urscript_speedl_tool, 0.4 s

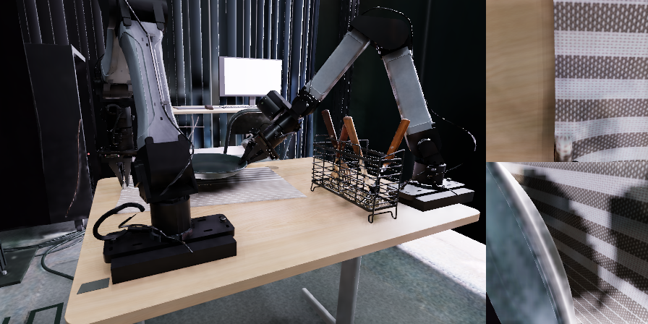R 0 189 763, -74 62 -25, 60 78 16, 7. L -309 224 689, -2 100 1, 97 1 25, 9. Camera 249, 0 24 97, 100 0 0

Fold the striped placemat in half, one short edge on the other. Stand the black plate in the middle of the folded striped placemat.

speedl(in_tool([0.035, 0.055, -0.102, -0.02, 0.14, 0.12]), a=5) # right
rq_move(255) # right
speedl(in_tool([0.005, -0.043, -0.003, -0.03, -0.03, 0.03]), a=5) # left
rq_move(255) # left
